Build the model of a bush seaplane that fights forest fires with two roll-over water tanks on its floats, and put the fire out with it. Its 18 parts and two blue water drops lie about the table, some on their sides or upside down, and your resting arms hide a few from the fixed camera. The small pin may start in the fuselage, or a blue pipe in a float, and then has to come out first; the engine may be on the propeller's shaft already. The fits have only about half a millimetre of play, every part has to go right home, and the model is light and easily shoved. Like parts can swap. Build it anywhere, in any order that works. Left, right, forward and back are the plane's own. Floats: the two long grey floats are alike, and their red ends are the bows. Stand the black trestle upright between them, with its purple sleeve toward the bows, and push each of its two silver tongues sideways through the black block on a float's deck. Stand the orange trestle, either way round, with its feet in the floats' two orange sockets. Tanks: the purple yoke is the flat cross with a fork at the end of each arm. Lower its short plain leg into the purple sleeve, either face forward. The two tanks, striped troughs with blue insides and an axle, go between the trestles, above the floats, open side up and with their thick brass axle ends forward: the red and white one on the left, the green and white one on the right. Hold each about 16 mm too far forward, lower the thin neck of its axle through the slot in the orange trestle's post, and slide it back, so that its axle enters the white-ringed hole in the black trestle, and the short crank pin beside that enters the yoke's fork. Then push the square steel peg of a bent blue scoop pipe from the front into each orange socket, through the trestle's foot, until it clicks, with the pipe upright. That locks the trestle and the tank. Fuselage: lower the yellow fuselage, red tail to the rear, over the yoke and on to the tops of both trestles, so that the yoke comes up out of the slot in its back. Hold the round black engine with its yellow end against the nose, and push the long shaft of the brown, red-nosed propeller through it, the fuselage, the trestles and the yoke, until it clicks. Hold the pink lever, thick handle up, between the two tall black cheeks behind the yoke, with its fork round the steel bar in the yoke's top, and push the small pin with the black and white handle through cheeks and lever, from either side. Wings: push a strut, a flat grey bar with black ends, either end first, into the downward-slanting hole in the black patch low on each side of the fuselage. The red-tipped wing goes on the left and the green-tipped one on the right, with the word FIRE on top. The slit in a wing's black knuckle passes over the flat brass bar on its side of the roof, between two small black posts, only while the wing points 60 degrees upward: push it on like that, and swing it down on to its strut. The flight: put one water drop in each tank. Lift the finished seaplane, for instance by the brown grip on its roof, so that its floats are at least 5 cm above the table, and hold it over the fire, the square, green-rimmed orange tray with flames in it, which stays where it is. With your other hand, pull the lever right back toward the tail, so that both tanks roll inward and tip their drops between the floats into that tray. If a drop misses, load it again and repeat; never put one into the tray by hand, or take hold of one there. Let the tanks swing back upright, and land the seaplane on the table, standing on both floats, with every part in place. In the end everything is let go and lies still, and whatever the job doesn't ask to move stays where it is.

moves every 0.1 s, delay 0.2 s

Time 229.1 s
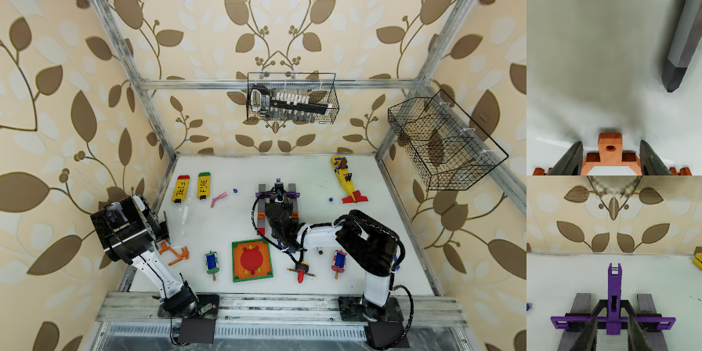C550 R513676380503517599600499497024 L393716340507599484588501547026

L501501501500500499483
L501501501500500499483
L501501501500500499483
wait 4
R500503500498496500500 L502498500
R501505500496492501500 L502494499
R504508499493486502500 L503483501
R509510496490481503500 L504472503500502501490
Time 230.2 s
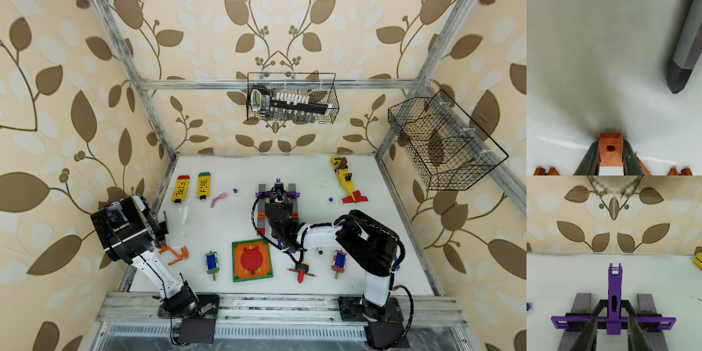C550 R513677380501517599600500499024 L393716340507598484588501547018

R512507496488479504506 L505460511502505505490
R509505494488477506506 L505452519504507510490
R503506493490480505500 L504455518504507511490
R502511490489479504500 L504456519505508513490
R503512490489479503500 L505458518505508515490
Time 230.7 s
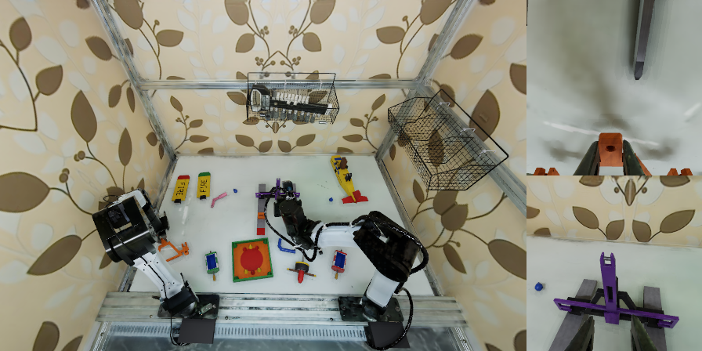C550 R518679380483527595599505517029 L395708344504599485591502542018

R505510489490480503500 L505459518506508515490
R507507490490481503505 L507455522509509516490
R505508488490479503505 L507453524510508517490
R505508487490480503500 L507454523510507517490
R506510486490479502500 L510457527512508517490
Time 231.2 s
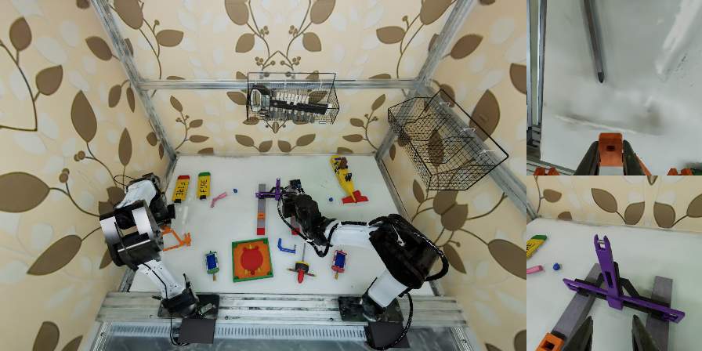C550 R521682379462537585592514535033 L401696354489599493595513530018

R506510485490477502500 L511461529514508518490
R505509485491479502500 L509466526514507516490
R506509483491478503505 L511468532517506516490
R505508481491477503505 L512470537519506516490
R504507481492478503500 L511471536519505515490
